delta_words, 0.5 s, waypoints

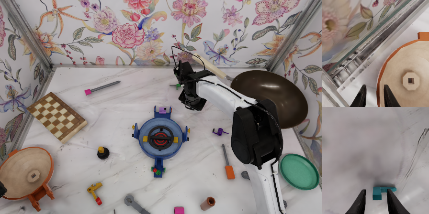R 153 663 491, 21 91 35, 84 1 -54, 33. L -495 618 127, -35 85 39, 68 -5 73, 27. Camera 696, 1 81 58, 100 -1 0

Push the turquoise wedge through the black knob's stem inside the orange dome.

R left 1 down 7 near 1 tipnear 1 ccw 1 open 1 L right 6 down 16 away 1 tipnear 1 cw 1 tipright 2 open 1
